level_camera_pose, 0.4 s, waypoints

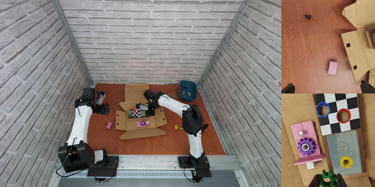R 61 812 447, -27 96 0, 11 3 99, 25. L -263 699 418, 7 91 41, 98 0 -17, 85. Camera 901, 1 78 63, 100 -1 0
R515703362473596500511503599025 L434675355507591541598500483085

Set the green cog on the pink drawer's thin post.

R501706350466594496488500599022 L434675355507591541599500483085
